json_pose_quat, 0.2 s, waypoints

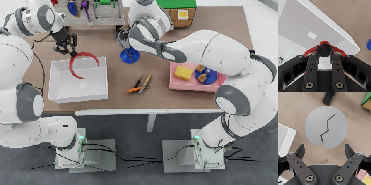R 479 30 251, 25 18 -95, 49 -87 -3, 87. L 416 351 193, -23 -22 -95, 70 -71 0, 24. Camera -192 -12 1110, 38 1 -92, 0 -100 -1
{"right": {"position": [0.479, 0.030, 0.251], "rotation": [0.056, -0.955, -0.250, -0.147], "gripper": 0.087}, "left": {"position": [0.416, 0.351, 0.193], "rotation": [0.059, 0.913, 0.376, -0.148], "gripper": 0.024}}

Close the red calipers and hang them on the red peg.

{"right": {"position": [0.476, 0.081, 0.235], "rotation": [0.061, -0.946, -0.276, -0.162], "gripper": 0.066}, "left": {"position": [0.419, 0.347, 0.194], "rotation": [0.064, 0.913, 0.371, -0.158], "gripper": 0.000}}
